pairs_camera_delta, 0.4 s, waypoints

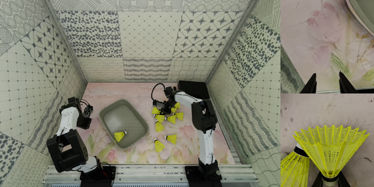R 172 153 988, -34 61 72, 23 -69 69, 24. L -360 215 819, -7 57 82, 96 25 -10, 37. Camera 878, 0 -63 -77

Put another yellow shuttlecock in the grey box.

R: position x=-17 y=-53 z=-75 rotation rx=-0.2 ry=-0.4 rz=-0.2 grip=-5 | L: position x=+1 y=+0 z=+0 rotation rx=-0.1 ry=-0.1 rz=+0.1 grip=+1
